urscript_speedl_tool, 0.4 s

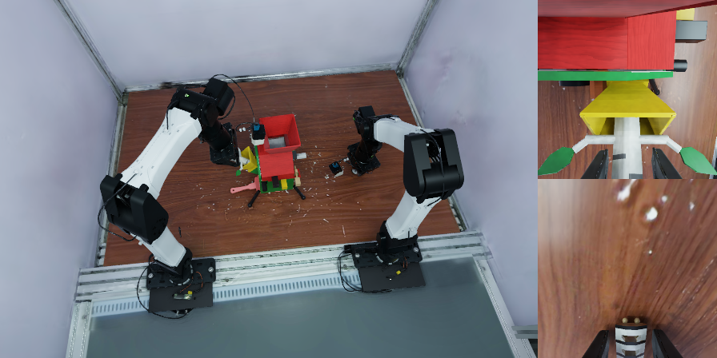R 284 918 511, 0 100 0, -36 0 93, 30. L -110 728 445, 29 96 3, 15 -1 -99, 30. Camera 936, -2 89 46, 100 2 0

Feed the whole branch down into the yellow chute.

speedl(in_tool([0.000, 0.002, 0.000, 0.00, 0.00, 0.00]), a=5) # right
rq_move(172) # right
speedl(in_tool([-0.002, 0.002, 0.001, 0.00, 0.00, 0.00]), a=5) # left
rq_move(169) # left
